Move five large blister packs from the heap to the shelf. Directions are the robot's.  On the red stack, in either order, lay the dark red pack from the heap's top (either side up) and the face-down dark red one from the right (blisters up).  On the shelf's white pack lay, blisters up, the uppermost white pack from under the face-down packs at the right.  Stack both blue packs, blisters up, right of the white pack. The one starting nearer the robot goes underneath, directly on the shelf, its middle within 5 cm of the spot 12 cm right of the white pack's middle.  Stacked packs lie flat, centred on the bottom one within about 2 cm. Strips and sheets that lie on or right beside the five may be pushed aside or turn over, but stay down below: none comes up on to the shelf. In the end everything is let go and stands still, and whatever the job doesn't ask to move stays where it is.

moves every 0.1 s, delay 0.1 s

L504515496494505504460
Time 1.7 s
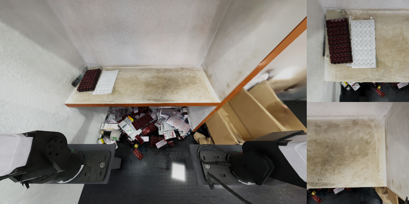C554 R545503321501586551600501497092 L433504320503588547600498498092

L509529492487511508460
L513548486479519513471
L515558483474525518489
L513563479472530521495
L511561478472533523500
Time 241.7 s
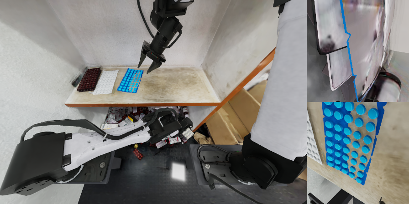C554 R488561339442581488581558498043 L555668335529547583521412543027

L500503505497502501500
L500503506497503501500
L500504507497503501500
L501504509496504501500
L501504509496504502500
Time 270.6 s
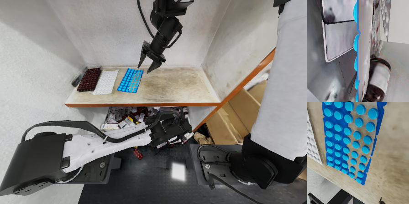C554 R488561339442581488581558498043 L555665330534539586518408534007

L501496500
L501496501
L501496501
L501496501
L501496502
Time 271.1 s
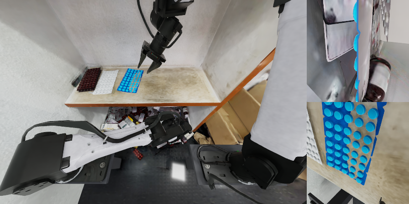C554 R488561339442581488581558498043 L555665329534538586518408534007

L502496502
L502496502
L502496502
L502496502
L503497502
L503496502
L502495501502500499500
L501493500503500498500
L499493499504500498500
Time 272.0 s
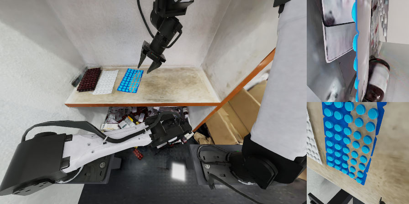C554 R488561339442581488581558498043 L554664329533537587518407533007

L497494497503500499500
L499496497
L500498498
L504496500
L504496500
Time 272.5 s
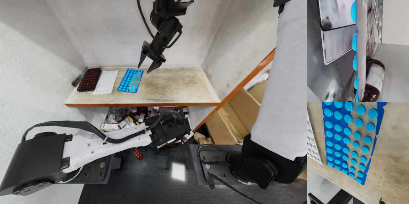C554 R488561339442581488581558498043 L553664329533534588517406530007

L504496500
L504496500
L504496500
L504496500
L504496500
L504496501
L503496501
L503496501
L503497501
L503495500
L502493499501500499500
L501492498
L500492498
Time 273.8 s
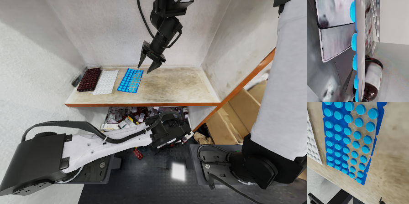C554 R488561339442581488581558498043 L553662328534534588517406529007

L498492498502500500500
L498492499
L498495499
L499497500501500501507
L500498501
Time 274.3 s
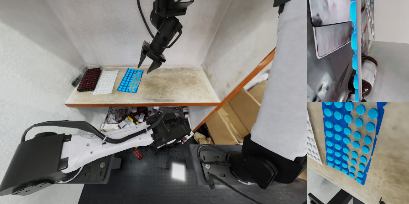C554 R488561339442581488581558498043 L552660327534532588516405528006

L500498501
L500498501
L500498501
L501498501
hold
L501498501
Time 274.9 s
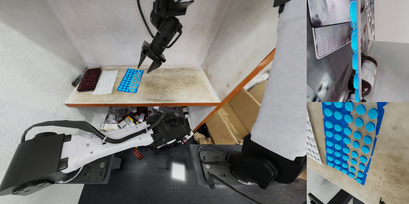C554 R488561339442581488581558498043 L552660327534532588517405528006

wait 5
L497499495499501500506
L493498490499503500500
L490497486499504500500
L489498484498505501500
L489500484498506502500
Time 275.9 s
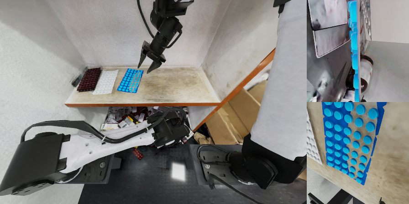C554 R488561339442581488581558498043 L550658325535531588517405527005

L490499485498507501500
L489498486498507501500
L488499486497507502500
L488499487497507502500
L489499487498507501500
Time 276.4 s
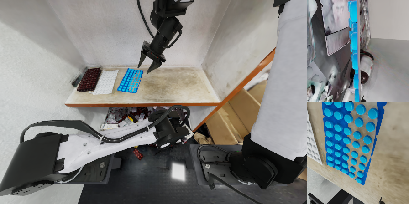C554 R488561339442581488581558498043 L543655320540533586519406527005

L488499488498507501500
L486500489498506502500
L490502492498505502500
L492501494498504501500
L492500495498504501500
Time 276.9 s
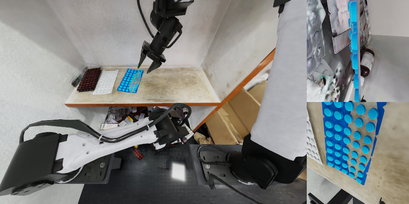C554 R488561339442581488581558498043 L538654316544534583521406527005

L491500496498503501500
L493502497498503501500
L494502497498503500500
L493501497498503500500
L492501497
